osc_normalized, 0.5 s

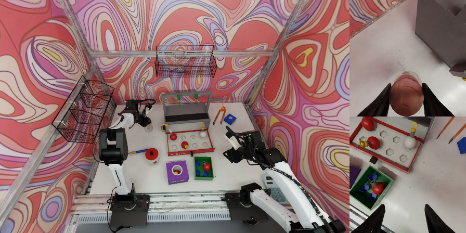R 206 -231 175, 49 27 -83, 49 -87 1, 64. L 486 256 108, 51 -31 -81, -60 -80 -7, 51. Camera -140 69 891, 64 -1 -77, -2 -100 -1

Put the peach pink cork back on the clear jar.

[0.000, 0.000, 0.000, 0.000, 0.000, 0.000, -0.35, 0.001, -0.001, 0.090, -0.003, -0.002, 0.009, -0.04]
